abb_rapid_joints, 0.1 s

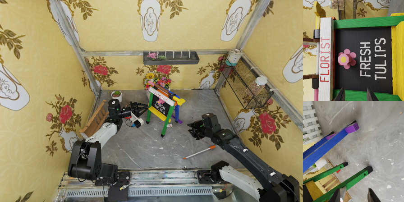R joints 22 53 40 -31 -9 95, 249 -172 168, 58 41 -71, -71 -18 -68, 35. L joints -10 81 45 31 65 94, 325 102 285, 29 -96 -3, -2 3 -100, 29. Camera -140 64 889, 65 0 -76, -1 -100 -1
T_ROB_R: MoveAbsJ [21.6,53.3,39.8,-31.4,-8.8,95.0], vmax, fine, tool0;
T_ROB_R: g_MoveTo 35.3;
T_ROB_L: MoveAbsJ [-9.8,80.6,44.9,31.1,65.0,94.2], vmax, fine, tool0;
T_ROB_L: g_MoveTo 29.3;

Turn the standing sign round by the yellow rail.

T_ROB_R: MoveAbsJ [24.8,60.3,39.0,-46.1,3.8,98.7], vmax, fine, tool0;
T_ROB_R: g_MoveTo 35.8;
T_ROB_L: MoveAbsJ [-14.2,88.2,42.5,26.1,60.6,102.9], vmax, fine, tool0;
T_ROB_L: g_MoveTo 41.6;
